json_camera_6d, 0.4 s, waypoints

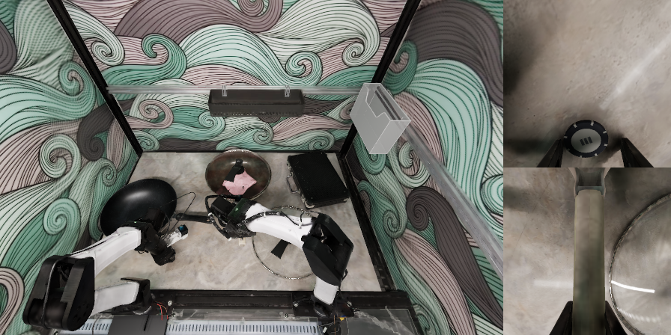R -38 238 817, -1 40 92, 100 -8 4, 26. L -328 343 852, 12 61 78, 66 54 -52, 52. Camera 880, -1 -65 -76
{"right": {"position": [-0.038, 0.238, 0.817], "rotation": [-0.087, -0.912, 0.400, 0.996, -0.077, 0.041], "gripper": 0.026}, "left": {"position": [-0.328, 0.343, 0.852], "rotation": [0.743, -0.580, 0.333, 0.658, 0.542, -0.522], "gripper": 0.052}}

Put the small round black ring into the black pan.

{"right": {"position": [-0.038, 0.238, 0.817], "rotation": [-0.088, -0.913, 0.399, 0.996, -0.078, 0.041], "gripper": 0.000}, "left": {"position": [-0.321, 0.329, 0.868], "rotation": [0.752, -0.593, 0.288, 0.645, 0.573, -0.506], "gripper": 0.052}}
